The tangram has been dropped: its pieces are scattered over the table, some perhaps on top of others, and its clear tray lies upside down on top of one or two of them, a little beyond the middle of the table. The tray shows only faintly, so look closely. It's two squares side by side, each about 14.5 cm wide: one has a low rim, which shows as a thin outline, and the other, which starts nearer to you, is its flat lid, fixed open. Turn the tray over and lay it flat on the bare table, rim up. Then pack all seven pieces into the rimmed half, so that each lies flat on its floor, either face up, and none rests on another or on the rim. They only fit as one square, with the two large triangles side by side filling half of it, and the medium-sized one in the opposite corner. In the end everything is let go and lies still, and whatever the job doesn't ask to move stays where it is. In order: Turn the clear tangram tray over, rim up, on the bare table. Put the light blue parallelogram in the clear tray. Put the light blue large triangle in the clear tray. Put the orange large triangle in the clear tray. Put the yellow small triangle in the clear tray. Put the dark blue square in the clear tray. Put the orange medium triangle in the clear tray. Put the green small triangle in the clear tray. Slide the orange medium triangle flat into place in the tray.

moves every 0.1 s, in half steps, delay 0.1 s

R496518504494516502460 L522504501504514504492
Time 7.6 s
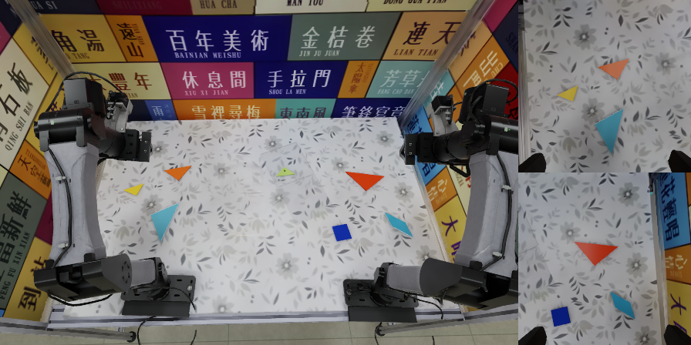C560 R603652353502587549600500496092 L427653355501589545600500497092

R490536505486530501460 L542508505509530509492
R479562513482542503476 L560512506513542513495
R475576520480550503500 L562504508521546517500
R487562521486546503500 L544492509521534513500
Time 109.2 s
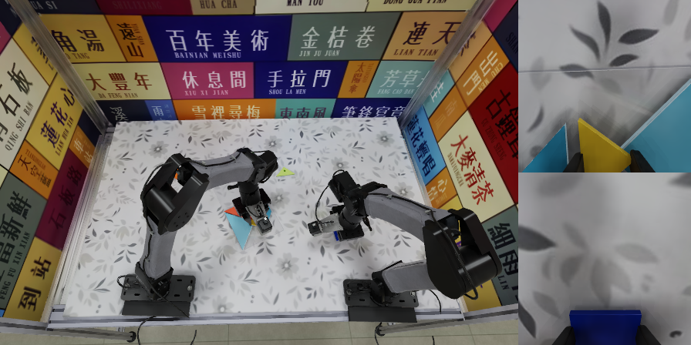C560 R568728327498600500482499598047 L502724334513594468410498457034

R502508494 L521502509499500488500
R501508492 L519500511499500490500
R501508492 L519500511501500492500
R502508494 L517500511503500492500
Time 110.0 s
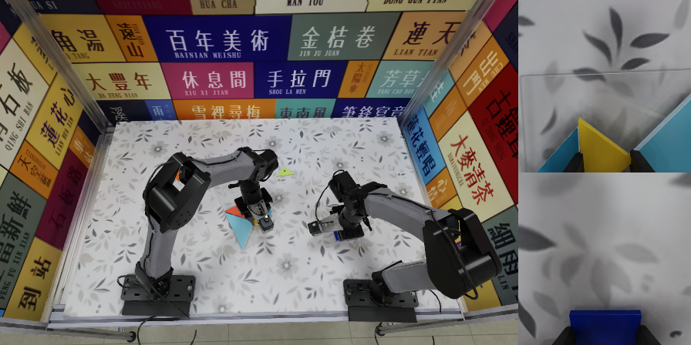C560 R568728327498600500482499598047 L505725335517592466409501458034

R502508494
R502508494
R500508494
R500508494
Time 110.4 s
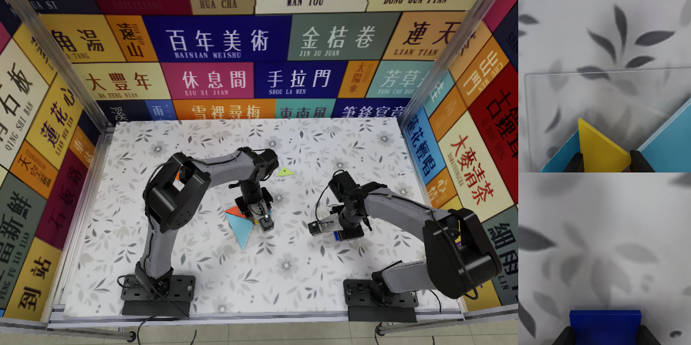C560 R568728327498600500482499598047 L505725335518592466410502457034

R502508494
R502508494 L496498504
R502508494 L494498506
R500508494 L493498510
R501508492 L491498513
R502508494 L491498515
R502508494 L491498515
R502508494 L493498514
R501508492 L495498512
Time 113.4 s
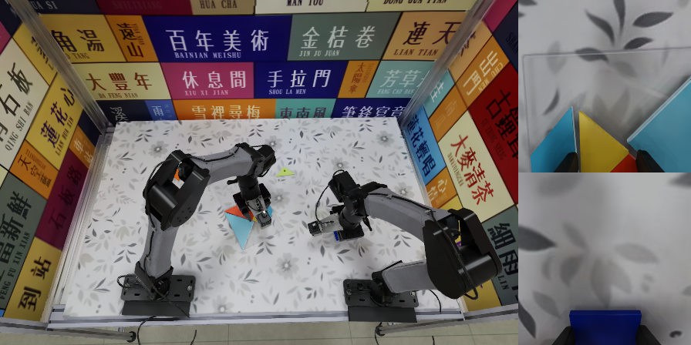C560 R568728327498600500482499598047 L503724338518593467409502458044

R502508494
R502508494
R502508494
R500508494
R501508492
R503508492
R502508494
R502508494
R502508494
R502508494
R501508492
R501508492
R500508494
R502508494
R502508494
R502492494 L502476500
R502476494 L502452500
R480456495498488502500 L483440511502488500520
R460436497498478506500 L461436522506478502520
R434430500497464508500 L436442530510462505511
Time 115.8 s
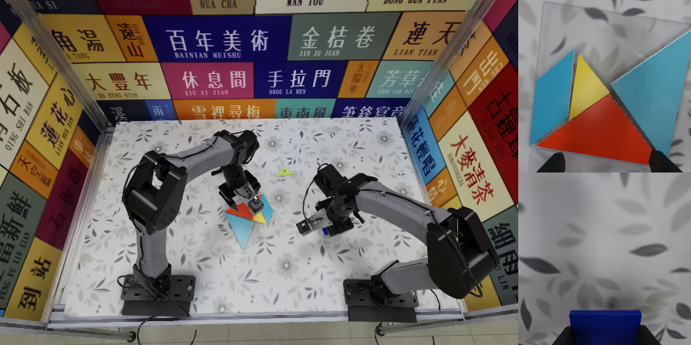C560 R556719329494600501462497593047 L493715345521594475421501439064

R431472490490464507500 L440482528510464507500
R422470491492464507500 L433478542514462507500
R420472491492464507500 L433478546516462505500
R419474489490464507500 L435482546516464507500
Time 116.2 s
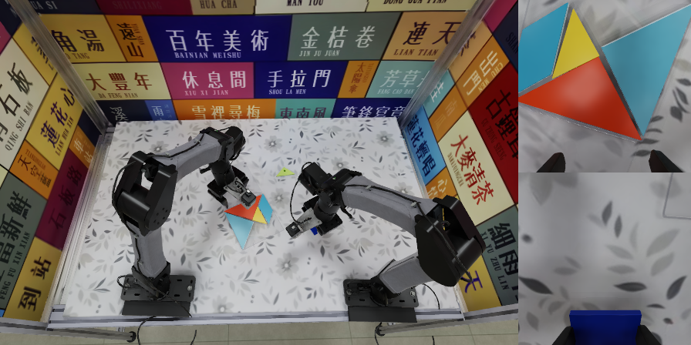C560 R543717329491600497446497584047 L483715350520596480434498425064

R418476491490464507500 L431484550516464507500
R417478489490462505500 L428484554516464507500
R421478487490464505500 L431486552516464507500
R421482485488462505500 L426486553518464507500
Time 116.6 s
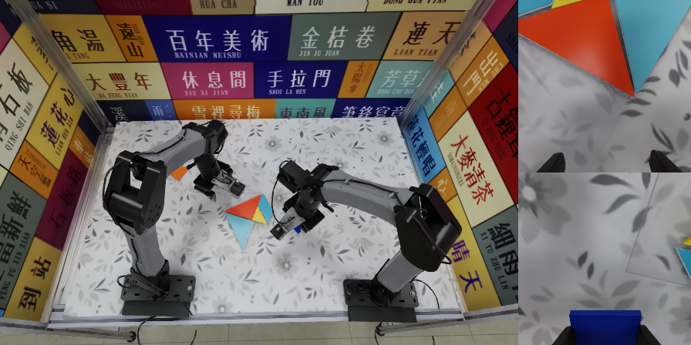C560 R531716329488599494434497575047 L473715355518597484447496415064

R425484485488462505500 L426484555517464509500
R429484485488462503500 L430484556517466509500
R433486482486460503500 L428484559517462509500
R437488480486458503500 L428484565519462511500
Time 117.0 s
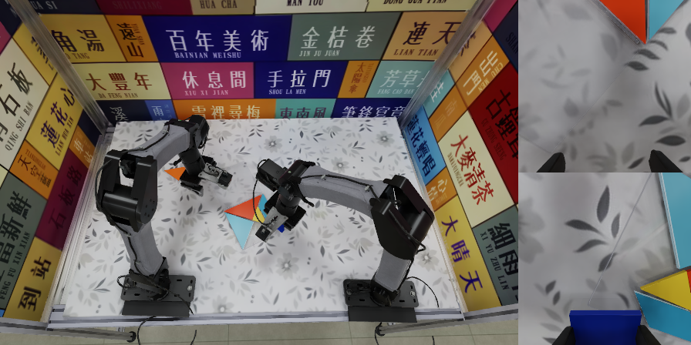C560 R517716329487598489420497560047 L460715361515598489465495406064

R447490479486462501500 L436486566519464509500
R454496475486460501500 L432490568517462513500
R454500471484458501500 L428498567513458515500
R468500472486464499500 L442500558511464513500
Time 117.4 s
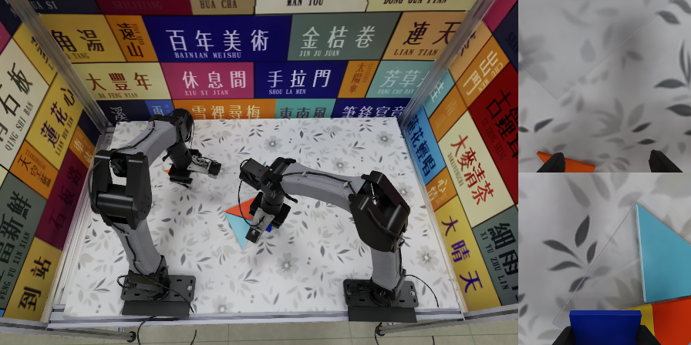C560 R508718329488598483411497545047 L450714369511599496484497401064

R484508475488476499500 L443504552509462513500
R499512478490486497500 L447502549509460513500
R503510482490492497500 L453500549509464513500
R503510482492494497500 L455504543509464513500
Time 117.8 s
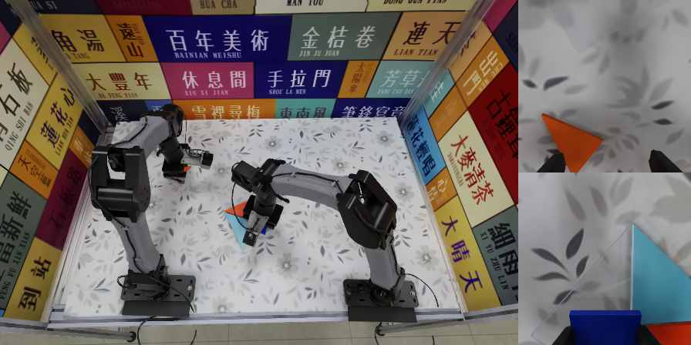C560 R505720328489597480407497538047 L442715374506600497502497400064

R503506484492494497500 L462506538507468512500
R503502484492494499500 L464506536507470510500
R503502484492494499500 L466504536507474510500
R503502484492496497500 L474506530509480509500
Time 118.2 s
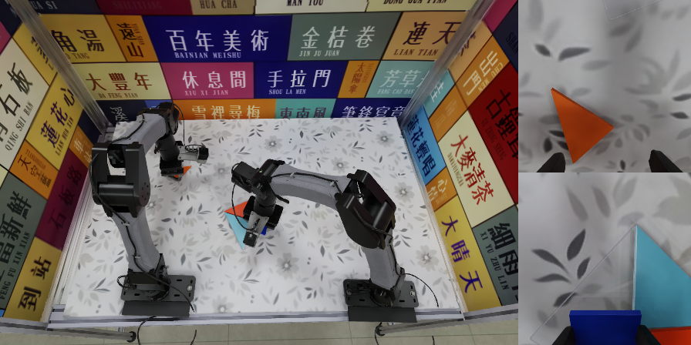C560 R505720327489597480407497537047 L438717376502600497515496401064

R503502486492496497500 L482510525510488507500
R503502486494498498500 L488514523510492505500
R503500488494498498500 L491520521510494503500
R505496490 L491522517508496503500
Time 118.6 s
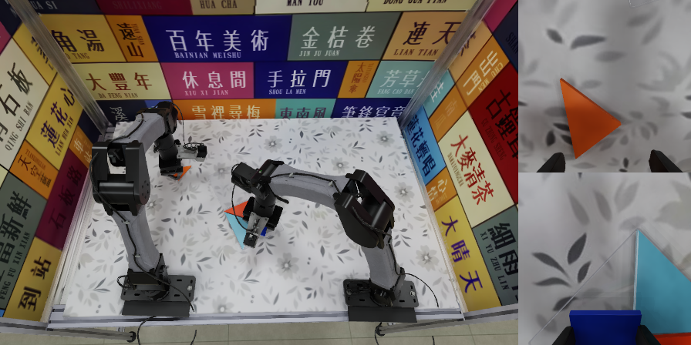C560 R505721327489597478407498536047 L437717377501600498519498402064

R505498492 L491518513506496502500
R504498496 L491514513506496502500
L491512513506496502500
L491510513506496502500
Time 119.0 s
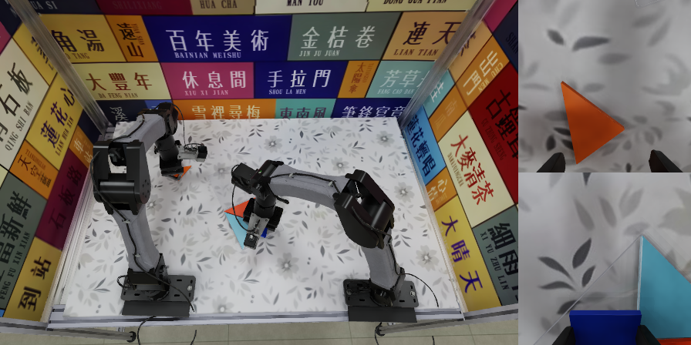C560 R506721326490597476407499536047 L437719378501600498519498402064

L491510513506496502500
R498496502 L491508509506496502500
R496496504 L494506506
R496498504 L496502504
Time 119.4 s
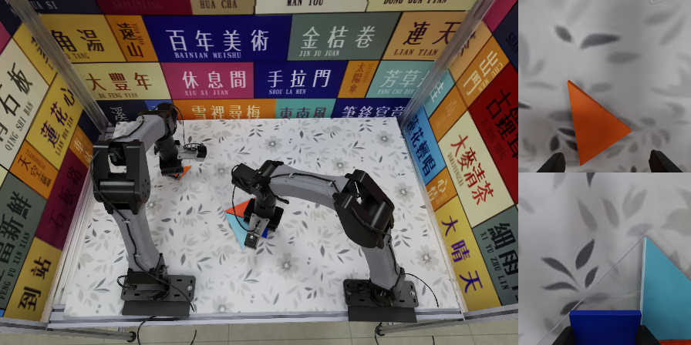C560 R506721325491597476407500536047 L436720379500600500521500402064

R496498504 L498498504
R498498504 L500496502
R498498502
hold
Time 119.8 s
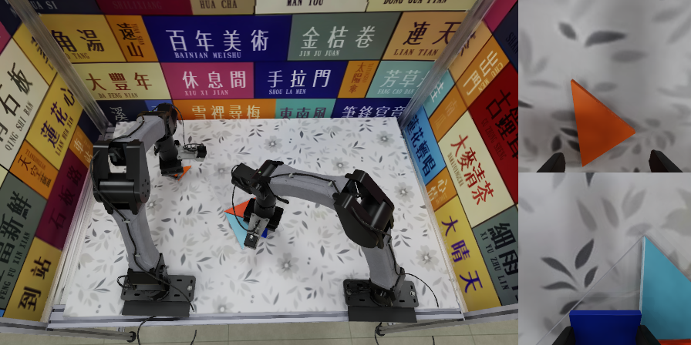C560 R506721325490597476407500536047 L436720379500600501521501402064

R498498502
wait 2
R500504500502498500500 L502506500
R500508500502496500500 L502514500
R500512498 L502518500
R502516500502494500500 L502522500
R502518500 L502522502
R502520500 L502522502
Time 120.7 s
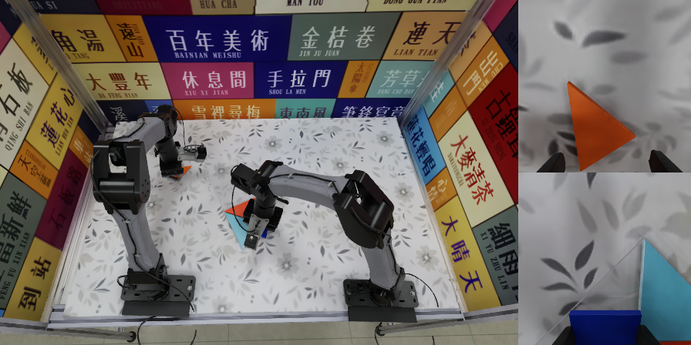C560 R506721325491597476406499534047 L436722379500600501521501402064

R502522502 L504520502
R502522502 L504518502
R504524500 L502516500
R504524500 L504514500
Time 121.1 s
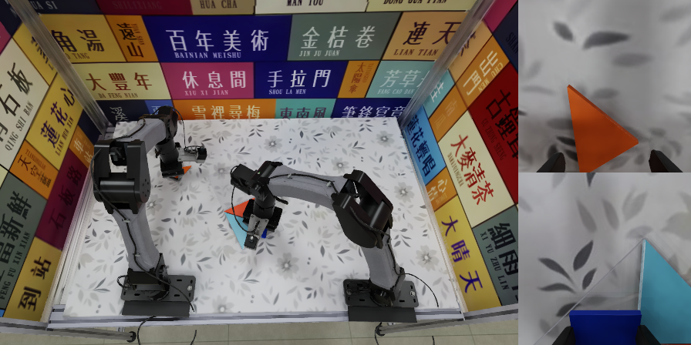C560 R505722325490597476406499533047 L436723380500600502521502402064

R506524500 L504512500
R506524498 L502512498
R506522500 L502510498
R506522500 L502506500
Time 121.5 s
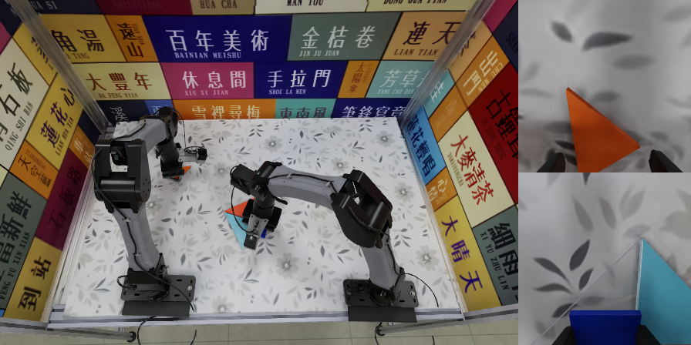C560 R505722326490597476406498533047 L436725379500600501521501402064

R504522504
R502520506
R497518510
R495512512
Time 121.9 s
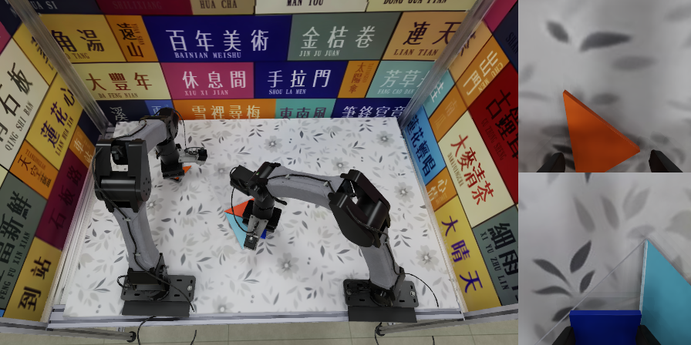C560 R505724325491597475406500533047 L436725379500600501521501402064

R493508514
R491504515
R493504514
R497504512
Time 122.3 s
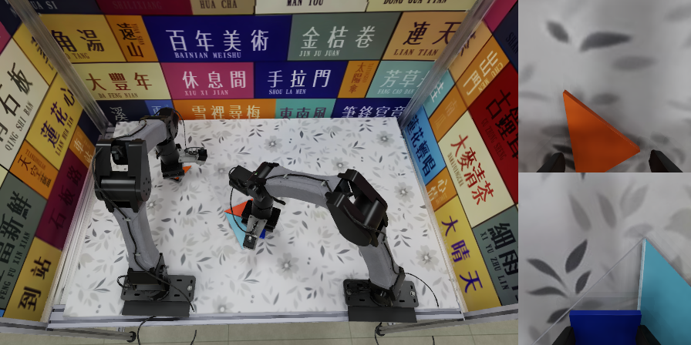C560 R504724326491597475405500533047 L436725379500600501521501402064

R499506508
R501504508
R499504508
R501504508
R501504508
R499504508
R500504506
R500504506
R498502504
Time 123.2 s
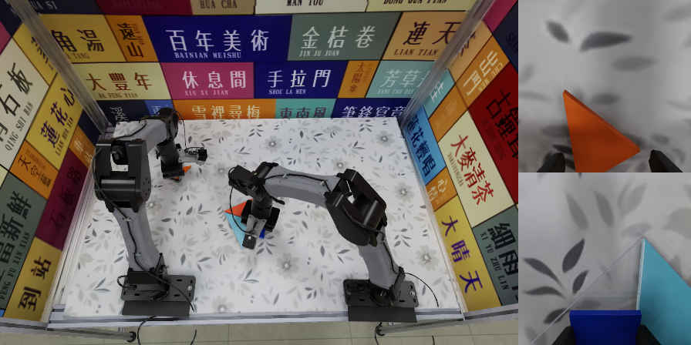C560 R504725326491597475405500532047 L436725379500600501521501402064

R498502504
R500502504
R500502504
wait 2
R498500504 L502502500
R498500506 L504506502500502500500
R495500508 L504508502
R495500510500502500500 L502510502
R495500508 L502510502
R498500504 L502510502
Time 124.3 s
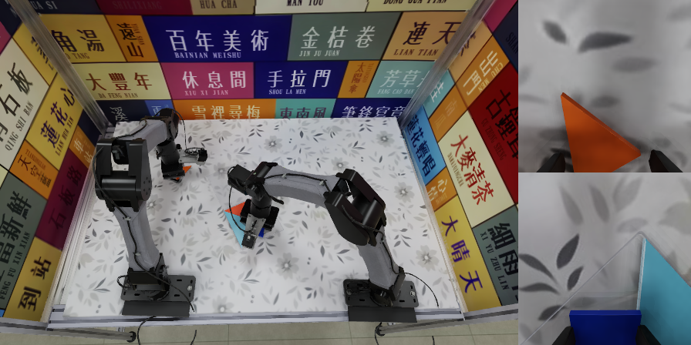C560 R503725327491597477405499532047 L436726380500600501521501402064

L502510500
L500510498
L500508496
L500508494
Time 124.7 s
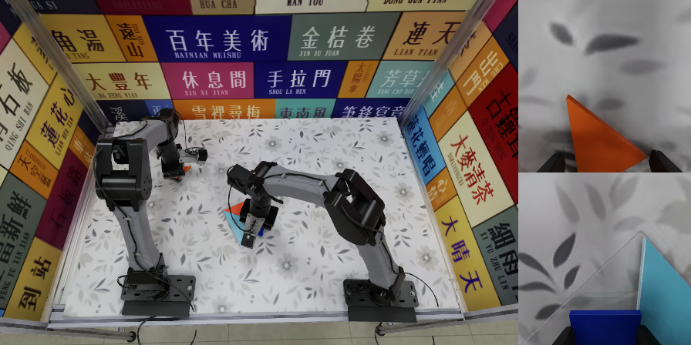C560 R503725328491597477405499532047 L436726380500600502521502402064

L500508494498500500480
R504500498 L500508494498500500480
R504500498 L500506494498500500489
R504500498 L500508494498500500495
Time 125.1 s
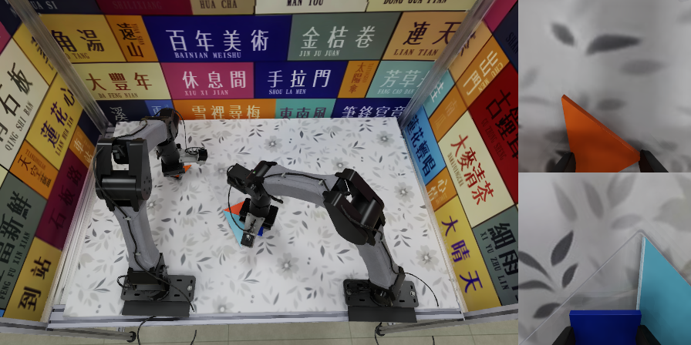C560 R503725328491597477405499532047 L436726380500600502521502402047

R504500496 L500508496
R504500496 L500508496
R502500496 L500508496
R502500494 L500508496
R502500496 L500508496
R502500496 L500508494
R502500496 L500506494
R502500496 L500506494
R502500496 L500508494
R502500496 L500508494
R502500496 L500506494
R502500496 L500508494
R502500496 L500508494
R502500496 L500506494
R502500496 L500506494
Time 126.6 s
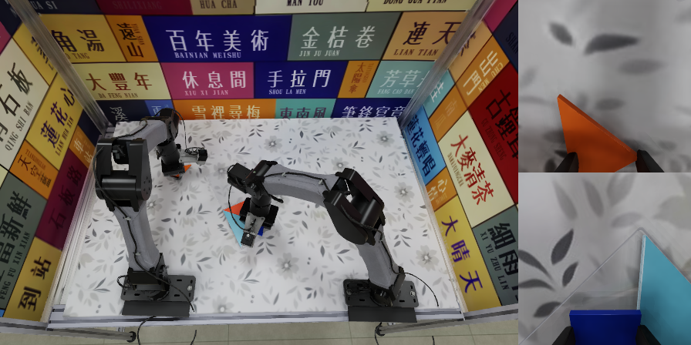C560 R503725328491597477406499533047 L436726380500600501521501402044

L500508494
L500506494
L500508494
L500508494
R498500502 L500502494
R496500502502500502500 L500500494
R494500504 L500500494
R494500504 L500500496
R494500504 L500488496500500500521
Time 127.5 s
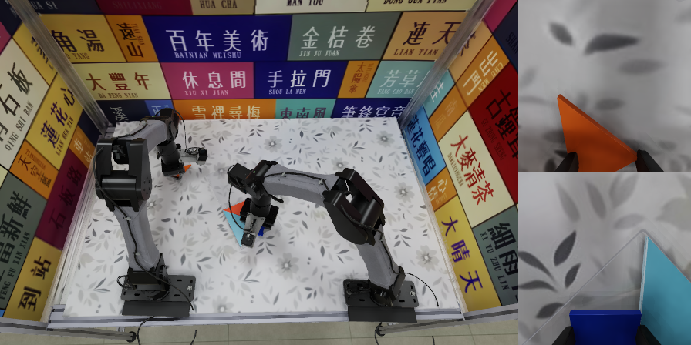C560 R503725328491597476406500533047 L436726380500600501521501402044

R494500506 L500476496500500500521
R494500504 L500462498500500500511
R494500504 L500450498
R494500504 L500440498
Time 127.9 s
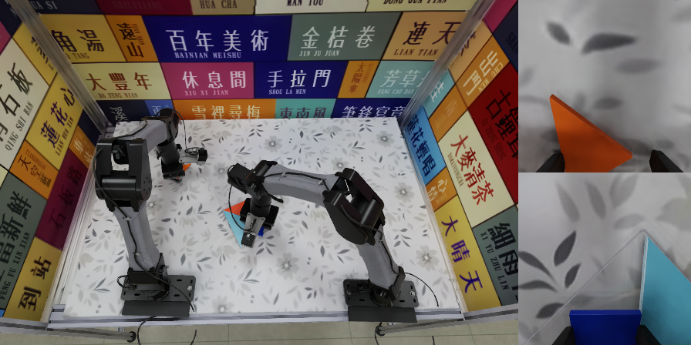C560 R503725328491597476406500533047 L436726380500600501521501402064

R494500504 L500434498
R494500504 L500438498
R494500504 L500450496
R494500504 L500460496
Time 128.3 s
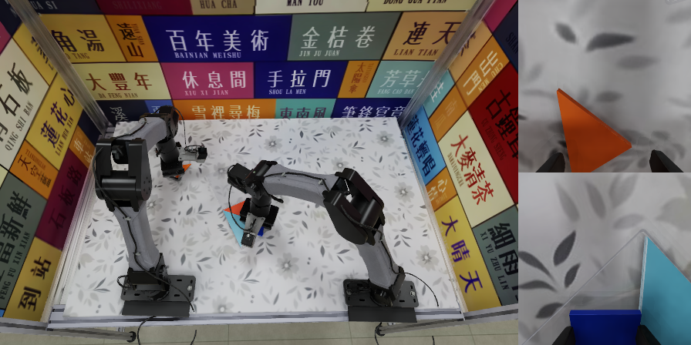C560 R503725328491597476406499533047 L436724380500600500521500402064

R494500504 L500466496
R496500504 L500472498
R496500504 L500476498
R496500502 L500476498
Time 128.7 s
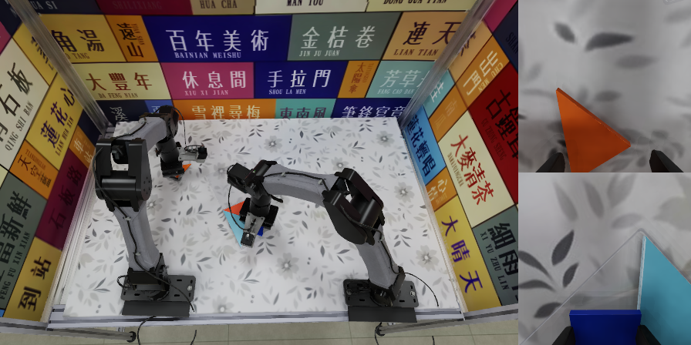C560 R503725328491597476406499533047 L436724380500600500521500402064

R496500502 L500476496
R496500502 L500476498
R498500504 L500476498
R498500504 L500474500
L500474500
L500474500
L500476500
L500478500
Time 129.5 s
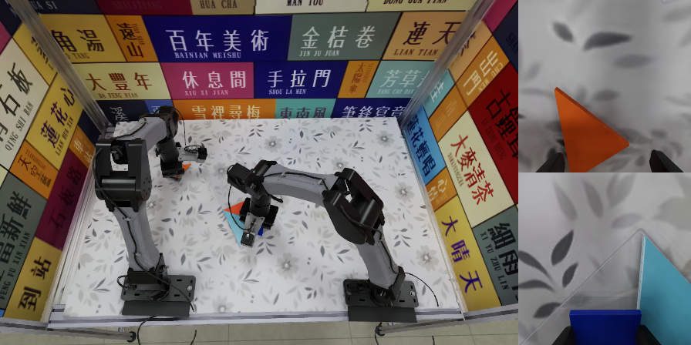C560 R503725328491597476406499533047 L436722380500600501521501402064

L500486498
L500496496
L500498496
hold
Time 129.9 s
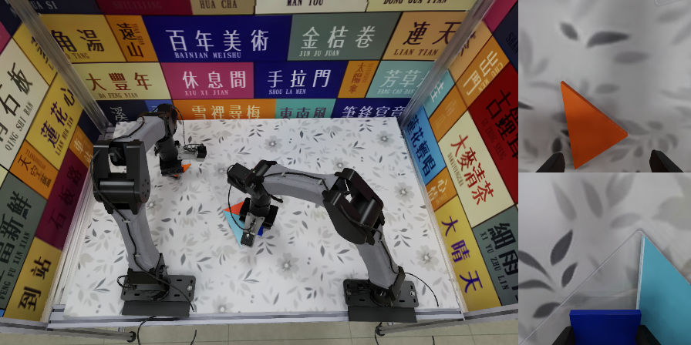C560 R503725328491597476406499533047 L436721380500600501521501402064

hold
hold
L500498504
L502498504
